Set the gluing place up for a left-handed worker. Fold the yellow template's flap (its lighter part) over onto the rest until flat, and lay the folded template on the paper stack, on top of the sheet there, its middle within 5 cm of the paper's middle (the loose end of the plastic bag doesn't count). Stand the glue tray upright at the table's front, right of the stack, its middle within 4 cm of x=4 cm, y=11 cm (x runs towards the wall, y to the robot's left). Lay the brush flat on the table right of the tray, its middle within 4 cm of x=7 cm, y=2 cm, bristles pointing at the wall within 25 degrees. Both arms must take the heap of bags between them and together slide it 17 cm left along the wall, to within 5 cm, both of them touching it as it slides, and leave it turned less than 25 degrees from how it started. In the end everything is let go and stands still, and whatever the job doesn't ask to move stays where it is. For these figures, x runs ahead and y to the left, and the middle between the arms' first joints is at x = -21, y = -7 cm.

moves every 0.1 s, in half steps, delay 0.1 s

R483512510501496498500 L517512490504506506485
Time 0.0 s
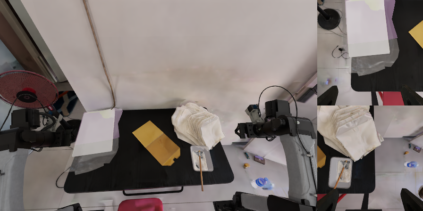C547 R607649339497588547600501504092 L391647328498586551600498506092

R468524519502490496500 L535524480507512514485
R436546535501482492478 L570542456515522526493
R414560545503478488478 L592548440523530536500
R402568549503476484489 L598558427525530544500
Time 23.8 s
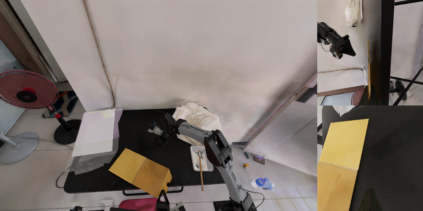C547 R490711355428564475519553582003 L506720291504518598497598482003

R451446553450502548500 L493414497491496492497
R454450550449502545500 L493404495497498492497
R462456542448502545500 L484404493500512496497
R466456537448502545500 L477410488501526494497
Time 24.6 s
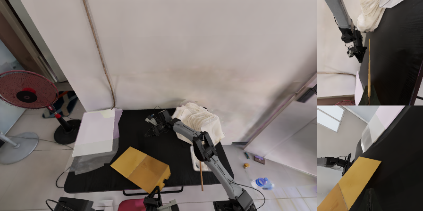C547 R476711368411524462500584555003 L497691288529523593518594471003

R486502496493500506500 L455478478520544555497
R489498491492498503500 L475490482516534544497
R491490490493496501500 L493502486510522531497
R492486492 L499506488507512523497
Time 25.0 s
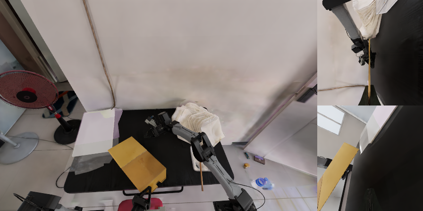C547 R475714368410523462500585552003 L490687287542524588496597476003

R493484495 L503506488505508513497
R492482499502496505500 L502504490505504509497
R492482499502496505500 L501504492504504506497
R492482499504498506500 L501502494504502506497
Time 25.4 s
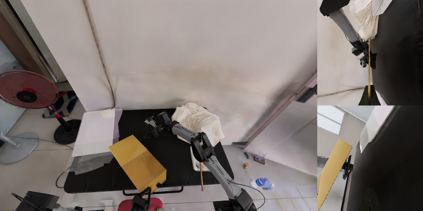C547 R475714368411523462500586551003 L490688286543525587492597477003

R495484498502498505500 L500502496
R497490497
R499494497
R500494500
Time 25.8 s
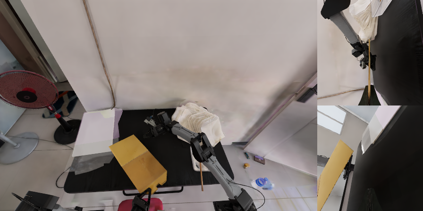C547 R474713367411521461498585552003 L490688285544525586490597477003

R500496500
R500496500
hold
hold
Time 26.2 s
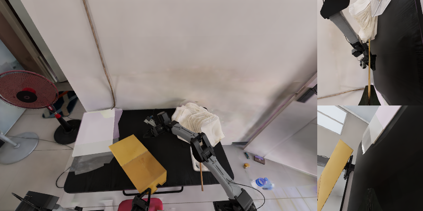C547 R474713367410521461498586552003 L490688285544524587490597478003

R500496500
R500492500
R500492500
R499492502
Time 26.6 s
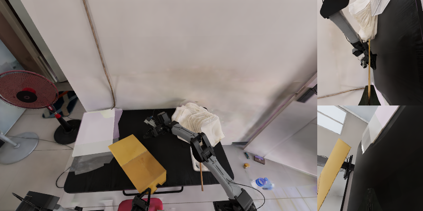C547 R474714367411521461498586551003 L490688285543524587489597478003

R499488502
R499488502
R499488502
R499488502
R499488502
R499488502
R499490502
R499492502
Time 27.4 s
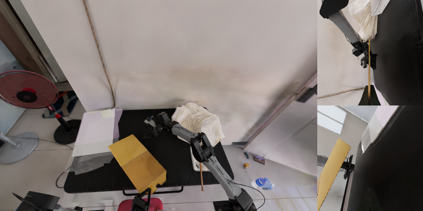C547 R474713367411521461498586551003 L490688285543524587489597478003

R499496502
hold
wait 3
R480494487502498501505
R460488471502496501505
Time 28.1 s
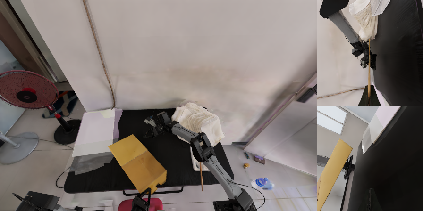C547 R474712367411521461498586552003 L490688285543524587489597478003

R442480457
R432476450502496501500
R440470454501498498500
R448466464499498497500
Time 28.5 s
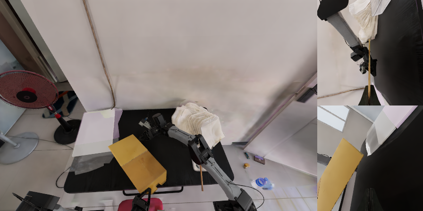C547 R464710358412521456494585552004 L490688285543524587490597478003

R477432488
R502408505
R527400508
R536384507505504502500
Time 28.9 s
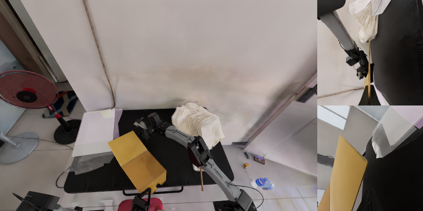C547 R461699354414521455495586550004 L490688285543524587490597478003

R549386493507504505500
R563404486507504503500
R574436471
R578458462
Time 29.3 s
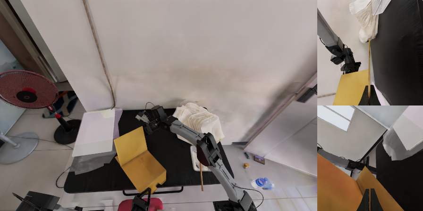C547 R469678349413521456494585553004 L490688285543524587490597479003

R581482450
R582494442
R581512435
R580526433
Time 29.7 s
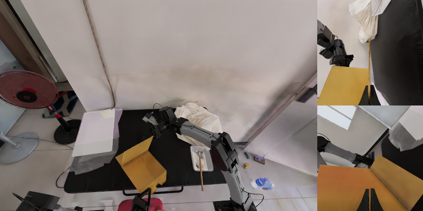C547 R481672338412521457494584554004 L490688285543524587490597478003

R585534450
R592534469
R612528503499508493500
R629522524501516487500
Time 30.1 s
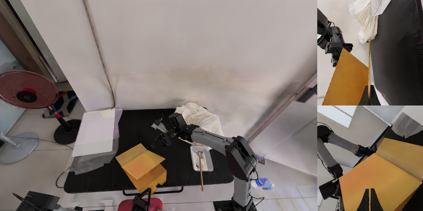C547 R496675330413523457499587550004 L490688285543524587490597478003

R635526527509534475514 L488504521
R635536516516546463514 L477506542
R637552506512558448507 L450514579500496504497
R640566509507564440500 L425524607501494512497
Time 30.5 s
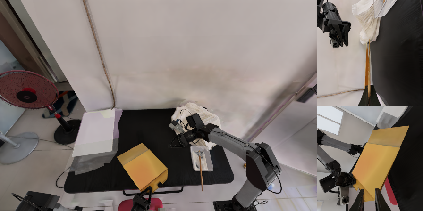C547 R518674330410538477522583551017 L489688290543523587495597477003

R644578515501570433515 L421522616503496512497
R648586517498574431515 L422524612502502514497
R649586520498576429507 L424530604501506518497
R651588519496576430500 L427530597500508515497
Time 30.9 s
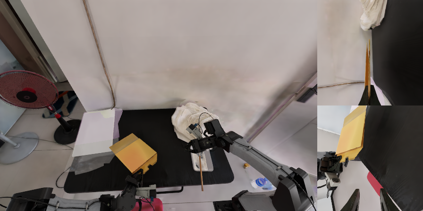C547 R540680329423564507561569539031 L475689312535523591498597477003

R658594519491566435500 L427528590501510513497
R665600518485556439500 L424528589499510513497
R661606516483544444500 L418528582500512511497
R655606511483534449500 L416528577500512509497
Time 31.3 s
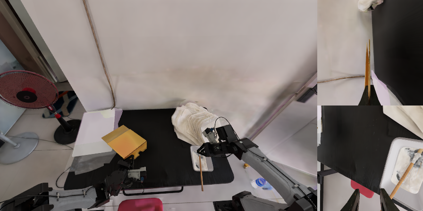C547 R563690331449583524586549512032 L460691331529523593497597477003

R629592504484524456500 L411534568498514510497
R606580497484516462500 L410542561495514511497
R573566493484508471500 L408542551495514511497
R555556489486504478500 L410540546496516509497
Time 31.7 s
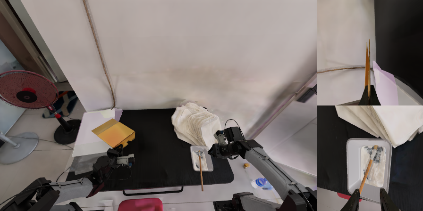C547 R579698333467590528594534500032 L441694347524523594497597477003

R536546487487502485500 L409538538497516507497
R525540487488502488500 L410534535498516505497
R518538488487500490500 L409526532498516504497
R516536488488500493500 L410516537501516503497
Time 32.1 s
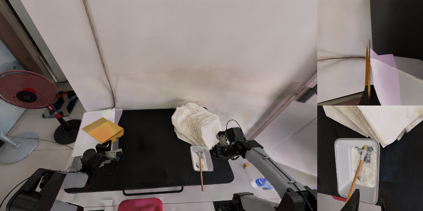C547 R581700332470591528595531499032 L420701355520528594496596472003

R516534489488500493500 L405506541505514502497
R514534489487500494500 L405504541507514503497
R512526492489500495500 L428514529507516503497
R509516495493500497500 L452520520507516503497
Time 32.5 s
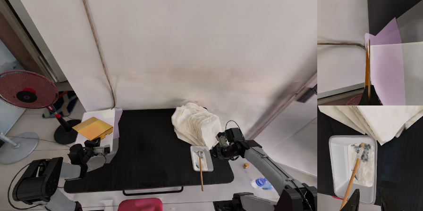C547 R583703331472593523596529498032 L400705364519528594497596473003

R506508496 L486522507504516502497
R503504497 L503520499504514502497
L511504496505512502497
L506500496504508502497
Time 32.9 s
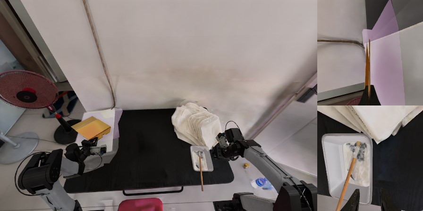C547 R583704331473594522596528498032 L399709364522528594496596473003

L503494497504506502497
L502494496505506502497
L502494496505506502497
L502494496503506503497
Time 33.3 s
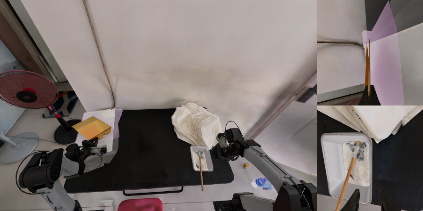C547 R583704331473594522596528498032 L399708365523526594495596474003

L502498496
L502498496
L501496498
hold
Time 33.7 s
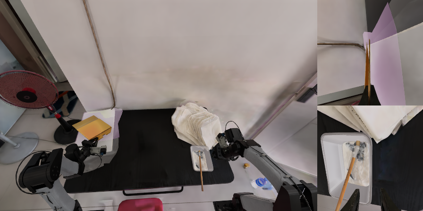C547 R583704331473594522596528498032 L399708364525526593494596474003

hold
L498496499
L498496499
L498494499
L500494500
L500494500
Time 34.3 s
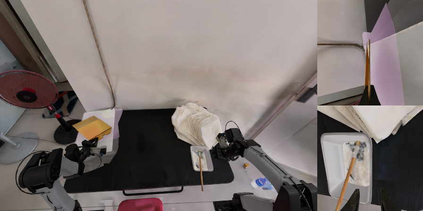C547 R583704331473594522596528498032 L399709364525527593494596474003

L500496500
hold
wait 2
R492520499502502501500 L498506499503498499497
R486540496 L496512498
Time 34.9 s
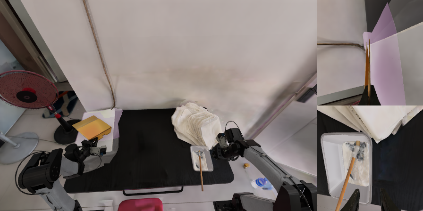C547 R583705331473594523596528498032 L399707364525525593493597475003

R482554496 L497522497
R479556497496502498500 L499540493493498497497
R481554503 L500536496487498499519
R483550504 L501528498483498499519
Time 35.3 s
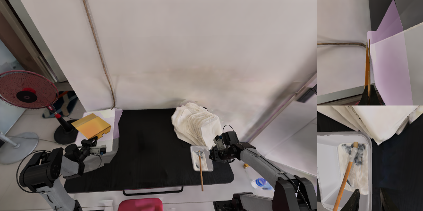C547 R581713332472593523596529497032 L399707365524523594493597478008

R488540503 L501524503477498503532
R491530500 L501500513480498506519
R494516499 L498490523482496512521
R495508498 L499494526481498513513
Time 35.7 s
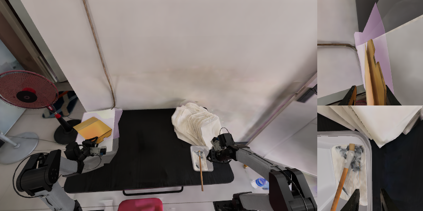C547 R580718332473594522596529496032 L398712364524539589493592461045

R494504499 L502504525479498513516
R496504500 L500508524479498513510
R496504500 L501510522479498513505
R496504500 L499510522481498513500
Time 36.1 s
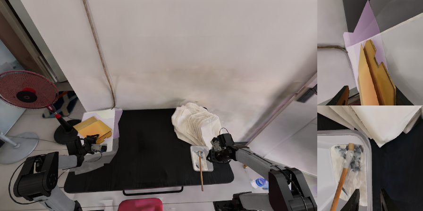C547 R579719333473594522596529496032 L399715366523554581490584447061

R496504498501500498469 L500508520484498512500
R498504499500502500469 L498506519484498512500
R501482494500502500489 L498504510479498513511
R499462488 L498498504475500511511
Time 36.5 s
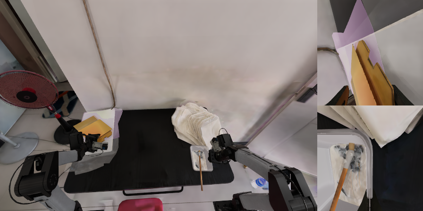C547 R579719332473594522596528496003 L399716367520565573487576436066

R499442487 L495496496476498514505
R497428497508500501500 L491490492479496513500
R494428515514500504498 L489492484481496513500
R490436522515498505498 L488498477482494512500
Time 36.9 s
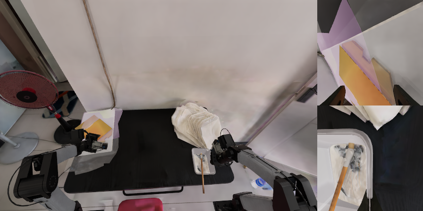C547 R580714327476595518596526494003 L398717363517577562485564424071

R491454520512498503498 L489492475484494511500
R492464518509498504498 L489484475487494510500
R494466519511500505498 L491482492495496507500
R494466519511500505498 L494486504499498506500
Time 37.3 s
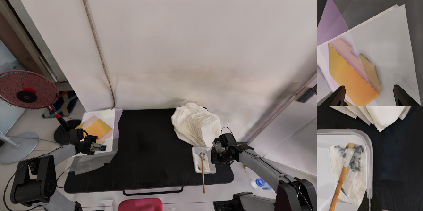C547 R580712327476595518596526494003 L397716358513582555485557419071

R494468519511500505498 L498496505
R494468519511500505498 L498500504
R495474517509500504498 L498500504
R496484509 L498500504
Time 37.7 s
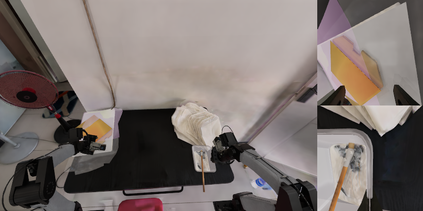C547 R580709329475594522596527495003 L396715358511582556485557419071

R497494503 L500500504
R498498499
R497498501 L502504501
L503506499
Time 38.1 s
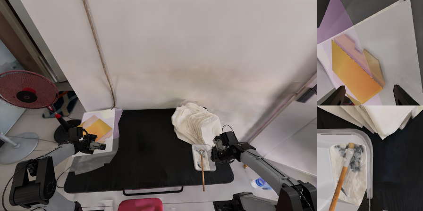C547 R579708329474594523596527496003 L396714359510582556484557419071

L501506498
L501506498
L501506498
L501506498
L501506498
L501506498
L501504498
L501504498
L501504498
L501504498
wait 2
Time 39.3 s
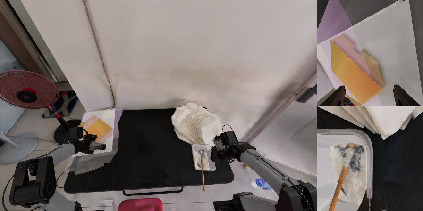C547 R579708329474594523596528496003 L396715358511583555484556418071

hold
R477500498 L502482496
R453500497500498500498 L501464494
R413500494 L498440495
R390500497499500497498 L497414503511500500500
R374504497 L500404500514498502500
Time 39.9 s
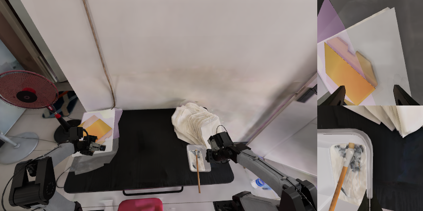C547 R565707328471593521595530503003 L396712355511586550485551416071

R374508499497510497498 L504412491513494501500
R377508501499512497498 L510430478502474495486
R379506501500512496498 L511442474495454491486
R379506501500512496498 L511450470490438487493
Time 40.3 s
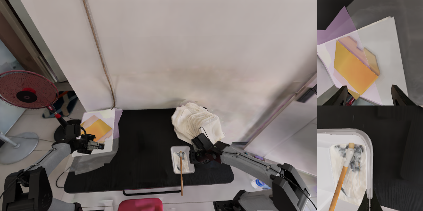C547 R542707326469594518595530505003 L399704351509587548491549413058

R378506503502510495498 L510452467489428486500
R378508505504510495498 L510456463489422484500
R376508504504508495498 L511458461491420485500
R377510502504508495498 L510458458491418485485
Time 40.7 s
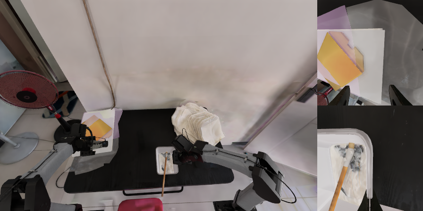C547 R519706325469593517595531505003 L403701342501593537522536409058

R377512501502506495498 L511458459492418488485
R377516501503504493498 L512458462492418488493
R376518500503504493498 L515460461493418486500
R376520500505504493498 L515462461493416486500
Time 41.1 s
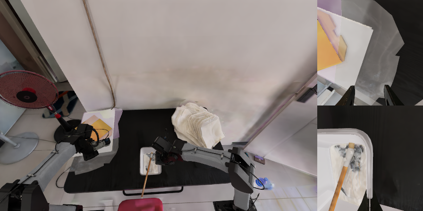C547 R496706324470594516595530505003 L408699333495597523554522419044

R374520499504502495498 L517464462495418487500
R379524501506502496498 L520464461495418487486
R384528501506502496498 L520466459493418486486
R410538502507502494498 L522466460491418485493
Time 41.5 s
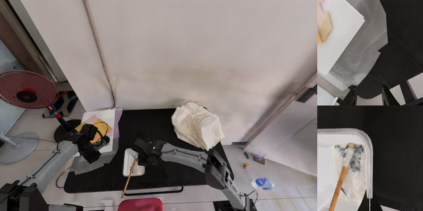C547 R474707323470594515595530507003 L411696324494599509581511442030

R429546503507502494498 L527468459491420485500
R461556505507502494498 L528472466493428486500
R482564507507504494498 L526478470495436487500
R497558507507504494498 L520480480499452488500
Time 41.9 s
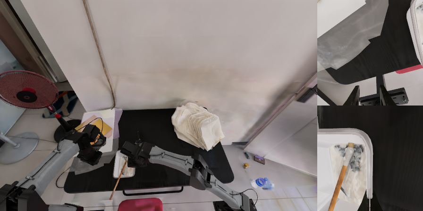C547 R463712323468593516595532507003 L415693317497600498597503475030

R505556504506502492498 L515482487502464490500
R513554499503502488498 L511482496505478493500
R515546500503502488498 L507482499506486496500
R513542501505502489498 L504482500506492496500
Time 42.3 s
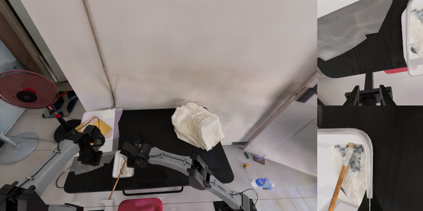C547 R463714323467593516595532506003 L416693316499600496599501485030

R513542501505502489498 L502482501506494496500
R513540501505502489498 L502484501506496496500
R513540501505502489498 L502486501505496498500
R511536500504500491498 L500492500
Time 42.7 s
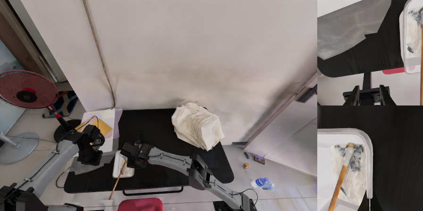C547 R463716323469594517595530506003 L416692316500600498599500487030

R507528499503500493498
R504516500
hold
hold
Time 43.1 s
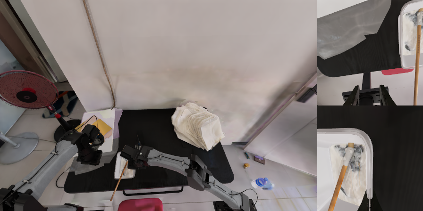C547 R464719323472594518596528506003 L416691316500600499599500488030

hold
R501506503 L497500501502502501500
R501508503 L497498501
R501508503498500499524
R501506503498500499524
R507486499498500499516 L512504499
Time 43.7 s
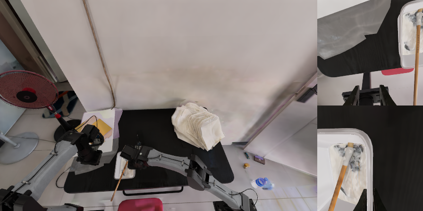C547 R464720323472594518596527506025 L416691316500600500599500488030

R512460497 L527506499
R526424492 L552512492
R533388489 L568516490
R563364497507490510500 L578522491
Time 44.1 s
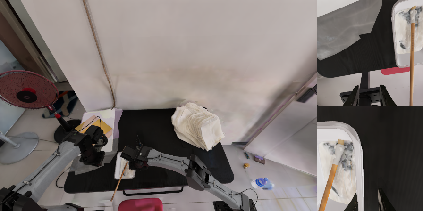C547 R469719321478596516598521506025 L424691314501600500599499483030

R586352507514480513500 L579526493497492501500
R608362517517472510500 L579530493495492502500
R621380527521468507500 L579530495495490502500
R629398535520466504500 L576536501497490501500
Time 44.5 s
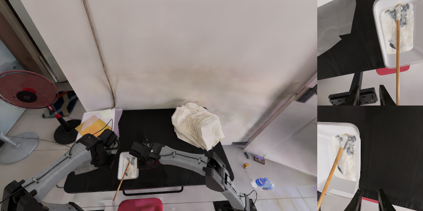C547 R484702321473594519596524517025 L437694312500600499598500482030

R630408531521464503500 L573546504500490500500
R603418524518468504500 L556550503497492501500
R577430514515472506500 L538550499497492503500
R545448507508478506500 L519544497494494504500
